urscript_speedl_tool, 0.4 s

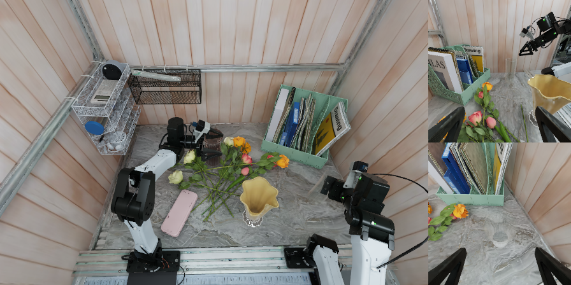R 447 640 329, 30 59 75, 93 0 -37, 92. L 18 615 496, 100 2 -7, -7 -1 -100, 92. Camera 895, -1 77 63, 100 1 0

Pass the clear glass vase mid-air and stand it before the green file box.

halt
